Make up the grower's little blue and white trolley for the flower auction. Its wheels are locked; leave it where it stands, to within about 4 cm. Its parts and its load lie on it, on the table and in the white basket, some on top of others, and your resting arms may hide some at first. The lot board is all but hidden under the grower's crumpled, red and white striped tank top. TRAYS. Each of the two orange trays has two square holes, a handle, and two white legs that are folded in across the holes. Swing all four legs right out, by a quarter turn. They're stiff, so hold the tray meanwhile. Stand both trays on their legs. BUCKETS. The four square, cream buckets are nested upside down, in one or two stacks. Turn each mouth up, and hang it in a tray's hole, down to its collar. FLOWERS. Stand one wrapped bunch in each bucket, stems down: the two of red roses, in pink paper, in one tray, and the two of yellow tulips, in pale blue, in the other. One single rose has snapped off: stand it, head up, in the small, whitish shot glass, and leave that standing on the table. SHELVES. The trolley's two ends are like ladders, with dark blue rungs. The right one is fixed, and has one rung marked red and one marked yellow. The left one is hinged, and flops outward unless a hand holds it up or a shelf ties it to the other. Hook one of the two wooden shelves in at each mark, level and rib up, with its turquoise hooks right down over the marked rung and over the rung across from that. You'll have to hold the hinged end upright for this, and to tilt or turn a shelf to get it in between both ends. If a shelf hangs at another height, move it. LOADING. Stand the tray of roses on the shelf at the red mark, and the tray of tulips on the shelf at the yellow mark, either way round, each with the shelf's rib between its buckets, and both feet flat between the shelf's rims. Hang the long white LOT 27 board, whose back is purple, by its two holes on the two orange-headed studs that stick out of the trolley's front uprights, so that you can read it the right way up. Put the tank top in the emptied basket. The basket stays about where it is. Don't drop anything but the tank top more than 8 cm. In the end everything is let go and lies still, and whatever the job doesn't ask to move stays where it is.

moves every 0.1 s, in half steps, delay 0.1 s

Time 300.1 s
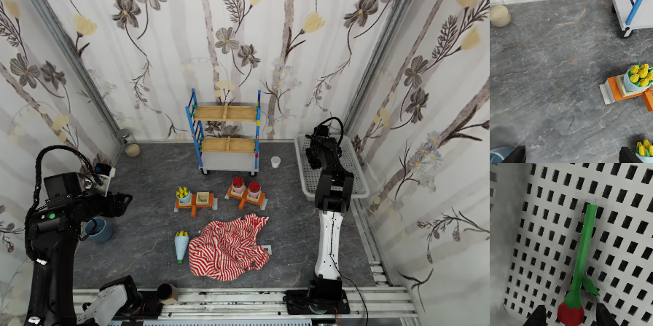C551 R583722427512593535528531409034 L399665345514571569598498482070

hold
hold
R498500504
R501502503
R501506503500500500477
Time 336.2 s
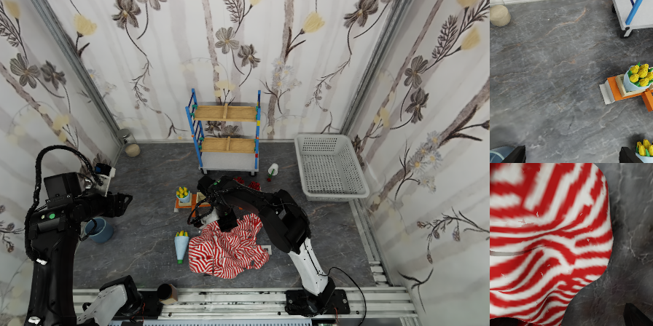C551 R478720351500600504461497592066 L399665345514571569598498482070

R504516495497500497460
R502510501501500498463
R500510504501500498472
R501512503502500496491
R504510500500500496492
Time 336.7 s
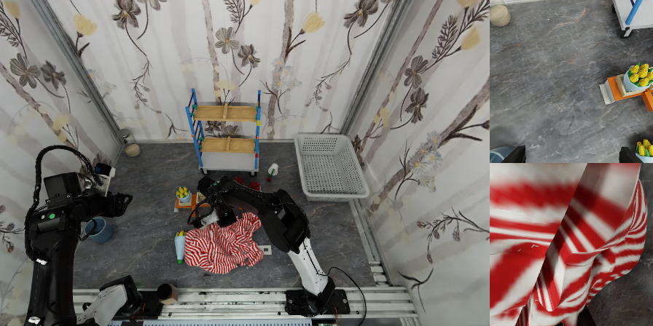C551 R478721351500600502461498592009 L399665345514571569598498482070

R504508500500500496492
R506508502
R506508500
R504508500
R507508499
R507508499
R512498496497500492492
R515488491495500491492
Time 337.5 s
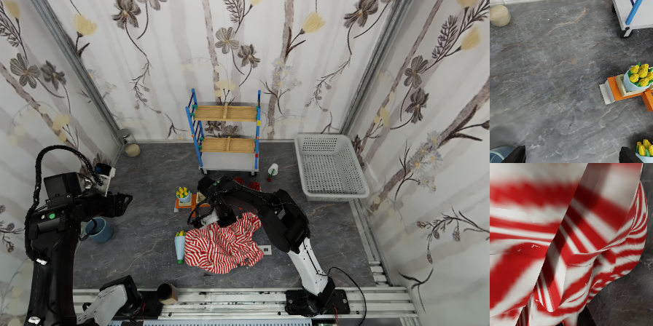C551 R478721351500600502461498592009 L399665345514571569598498482070

R518464488495500491492
R521440485494500489492
R521408481495500491492
R516382483
R511380485503500499492
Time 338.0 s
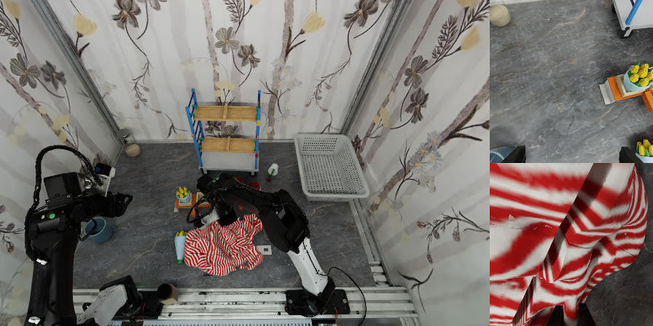C551 R480716349504600499461503592009 L399665345514571569598498482070

R510380487506500502492
R504402491508500506492
R500418494510500508492
R500432496510500508492
R498436499510500508492
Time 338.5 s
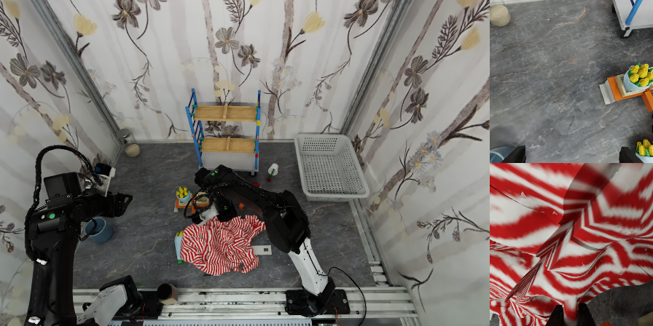C551 R481708348506600498461505592009 L399665345514571569598498482070

R496438498509500510492
R496438498509500510492
R496438500511500511492
R496442500510500508492
R496458500508500508492
